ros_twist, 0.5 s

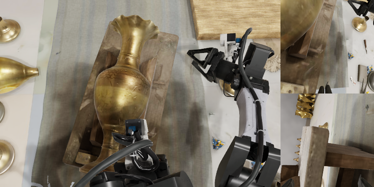R 494 -193 245, 58 78 -25, 11 -38 -92, 71. L 165 -39 369, 70 -21 -68, -3 -96 27, 0. Camera 4 -3 970, 45 -3 -89, -1 -100 3

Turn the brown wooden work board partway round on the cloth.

right_twist: {linear: {x: 0.054, y: 0.015, z: -0.016}, angular: {x: 0.31, y: 0.06, z: 0.14}}
right_gripper: {position: 0.070}
left_twist: {linear: {x: -0.004, y: -0.067, z: -0.124}, angular: {x: 0.14, y: 0.02, z: 0.27}}
left_gripper: {position: 0.000}
